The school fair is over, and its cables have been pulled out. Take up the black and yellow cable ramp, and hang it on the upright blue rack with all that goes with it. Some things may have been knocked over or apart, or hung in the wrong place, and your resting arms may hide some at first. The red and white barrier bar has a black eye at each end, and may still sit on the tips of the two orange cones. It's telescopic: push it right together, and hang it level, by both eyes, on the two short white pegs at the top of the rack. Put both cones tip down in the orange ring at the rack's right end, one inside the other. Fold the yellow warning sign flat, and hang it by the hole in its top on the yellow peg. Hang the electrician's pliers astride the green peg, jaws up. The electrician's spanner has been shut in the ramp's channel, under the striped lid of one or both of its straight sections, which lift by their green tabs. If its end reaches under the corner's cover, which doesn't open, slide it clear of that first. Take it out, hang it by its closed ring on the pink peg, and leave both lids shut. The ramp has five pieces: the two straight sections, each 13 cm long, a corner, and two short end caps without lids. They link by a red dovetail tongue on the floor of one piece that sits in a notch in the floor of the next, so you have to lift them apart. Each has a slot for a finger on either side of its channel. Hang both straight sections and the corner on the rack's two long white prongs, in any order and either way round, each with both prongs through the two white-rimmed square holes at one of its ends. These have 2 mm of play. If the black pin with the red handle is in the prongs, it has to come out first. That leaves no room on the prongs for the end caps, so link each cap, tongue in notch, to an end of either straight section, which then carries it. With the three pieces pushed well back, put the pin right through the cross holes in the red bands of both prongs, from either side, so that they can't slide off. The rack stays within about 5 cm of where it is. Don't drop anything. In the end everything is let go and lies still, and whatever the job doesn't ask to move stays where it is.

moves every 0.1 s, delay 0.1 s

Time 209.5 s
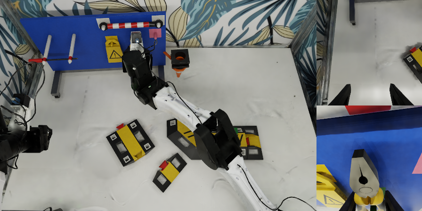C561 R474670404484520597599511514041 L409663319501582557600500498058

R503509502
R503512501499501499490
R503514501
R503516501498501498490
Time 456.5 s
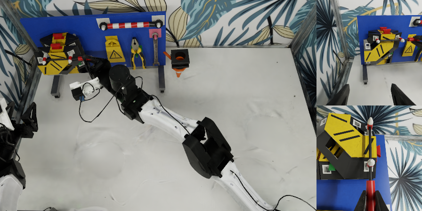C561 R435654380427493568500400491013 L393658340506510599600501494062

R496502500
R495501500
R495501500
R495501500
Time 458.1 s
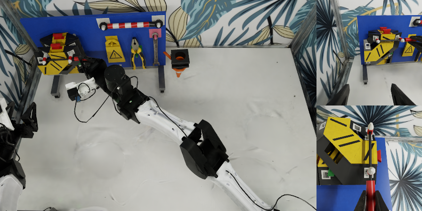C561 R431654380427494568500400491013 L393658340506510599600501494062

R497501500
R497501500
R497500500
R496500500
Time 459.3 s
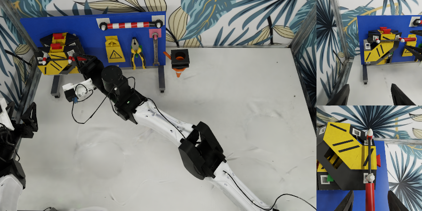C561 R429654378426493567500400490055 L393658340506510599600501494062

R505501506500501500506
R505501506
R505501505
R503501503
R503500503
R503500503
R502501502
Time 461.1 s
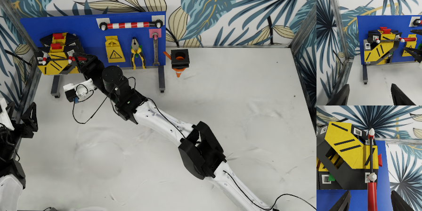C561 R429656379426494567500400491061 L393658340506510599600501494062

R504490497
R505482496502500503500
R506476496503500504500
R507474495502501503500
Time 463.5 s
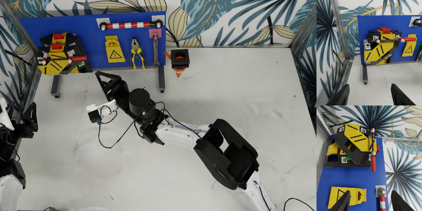C561 R449660362426493567500401489061 L393658340506510599600501494062

R510481488
R508478490501500503500
R507478490502500503500
R507479491501501503500
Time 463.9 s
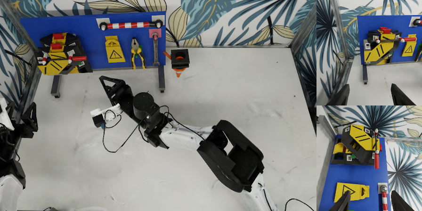C561 R451662360426495567498400491061 L393658340506510599600501494062

R507480491
R506480491501501503500
R505478493502501503500
R503476495502501503500
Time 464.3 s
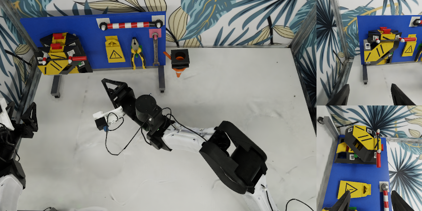C561 R453663358426497567497400492061 L393658340506510599600501494062

R502475496502501504500
R502476496502501504500
R502476497502501504500
R502477497502501504500
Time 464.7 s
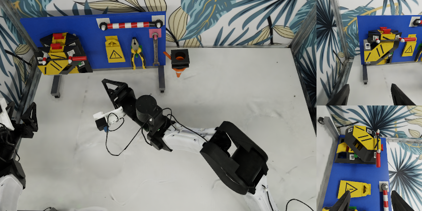C561 R453662358426496567498400492061 L393658340506510599600501494062

R502479497502501503500
R501486498
R500496500
R500503501
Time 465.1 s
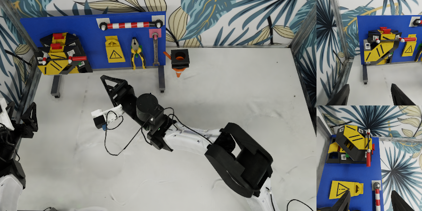C561 R453656357426492567501401489061 L393658340506510599600501494062

R500504502
R500504501
R499504501
R499504501
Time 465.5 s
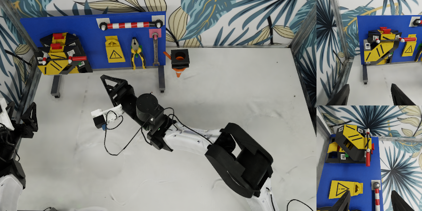C561 R453656357426492567501401489061 L393658340506510599600501494062

R499504501
R499504501
R499504501
R499504501
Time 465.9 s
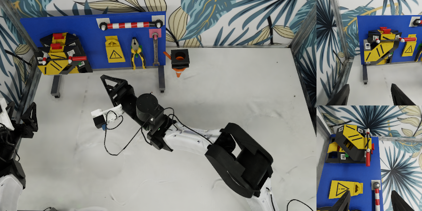C561 R453656357426492567501401489061 L393658340506510599600501494062

R499504501
R499503501
R499503501
R499503501
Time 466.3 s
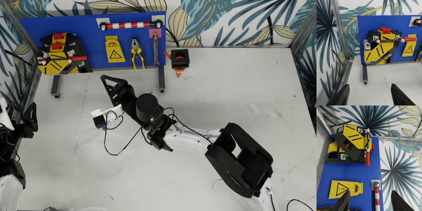C561 R453656357426492567501401489061 L393658340506510599600501494062

R500503501
R499503501
R500502501
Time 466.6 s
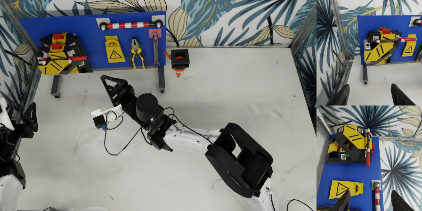C561 R453656357426493567501401490061 L393658340506510599600501494062

R500502501
R500502501
done
